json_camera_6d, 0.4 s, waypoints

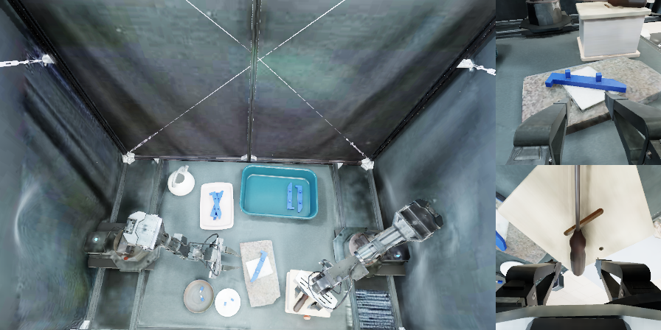R 196 486 1010, -24 66 71, 75 60 -29, 46. L -37 388 1133, 97 23 11, -16 88 -44, 34. Camera 1258, 2 -45 -89
{"right": {"position": [0.196, 0.486, 1.010], "rotation": [0.618, -0.460, 0.638, 0.747, 0.596, -0.294], "gripper": 0.046}, "left": {"position": [-0.037, 0.388, 1.133], "rotation": [0.196, -0.410, -0.891, -0.160, 0.883, -0.441], "gripper": 0.034}}

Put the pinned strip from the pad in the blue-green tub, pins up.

{"right": {"position": [0.172, 0.444, 0.965], "rotation": [0.614, -0.446, 0.651, 0.744, 0.603, -0.289], "gripper": 0.046}, "left": {"position": [-0.037, 0.387, 1.133], "rotation": [0.195, -0.410, -0.891, -0.159, 0.883, -0.441], "gripper": 0.034}}
